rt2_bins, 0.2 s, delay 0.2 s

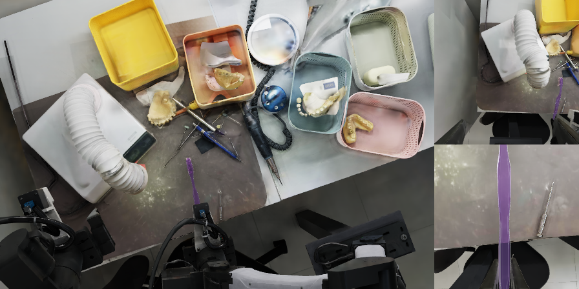R 149 90 37, 37 2 -93, -14 -99 -8, 11. L 268 274 306, 47 -1 -88, 3 -100 2, 92. Camera 270 16 1163, 5 -2 -100, -34 -94 0

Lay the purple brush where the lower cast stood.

0 128 127 125 124 129 128 255 128 128 128 128 128 128 0
